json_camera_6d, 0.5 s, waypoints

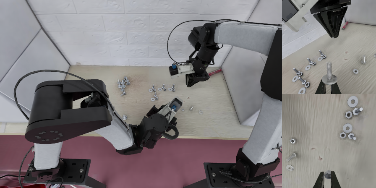R 210 -44 645, -15 64 75, -12 -77 63, 11. L 115 45 586, 52 -56 64, 78 61 -10, 9. Camera 569, -1 -60 -80
{"right": {"position": [0.210, -0.044, 0.645], "rotation": [-0.981, -0.006, -0.193, -0.118, -0.770, 0.627], "gripper": 0.011}, "left": {"position": [0.115, 0.045, 0.586], "rotation": [0.340, -0.553, -0.761, 0.784, 0.614, -0.097], "gripper": 0.009}}

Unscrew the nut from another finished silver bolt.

{"right": {"position": [0.241, -0.042, 0.693], "rotation": [-0.993, 0.115, -0.038, -0.115, -0.797, 0.593], "gripper": 0.000}, "left": {"position": [0.115, 0.045, 0.586], "rotation": [0.341, -0.553, -0.760, 0.781, 0.616, -0.098], "gripper": 0.000}}
